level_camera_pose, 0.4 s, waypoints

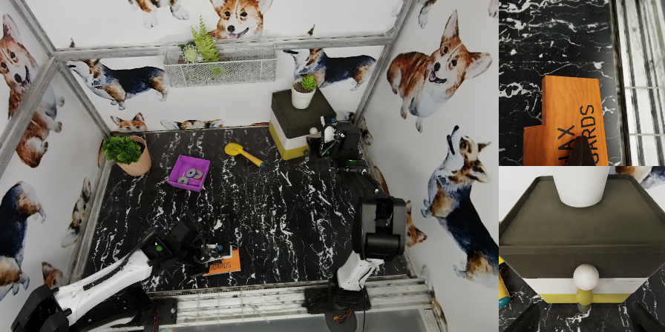R 251 762 645, -27 42 87, 95 0 30, 81. L -110 869 224, 63 78 3, 7 -2 -100, 0. Camera 954, -1 83 56, 100 1 0
R563690411473542587595500530081 L473717306563578503507498400000

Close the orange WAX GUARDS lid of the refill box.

R563692411473544586595500530082 L473721314564576504506500400000
